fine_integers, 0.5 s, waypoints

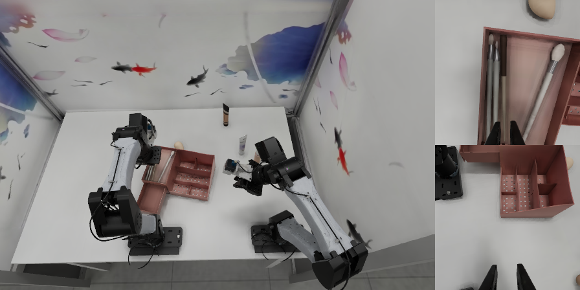R 136 -75 206, 14 63 -76, 98 -21 0, 21. L 256 242 143, 16 -2 -99, -9 -100 0, 11. Camera -191 -20 990, 52 1 -85, -2 -100 -2
13621,-7513,20596,-20231,-16399,-7439,2135,25597,24193,14338,31167,-1324,2585,1144

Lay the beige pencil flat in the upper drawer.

13632,-7509,20628,-20231,-16399,-7439,2172,25588,24156,11731,31153,-1226,2468,1153
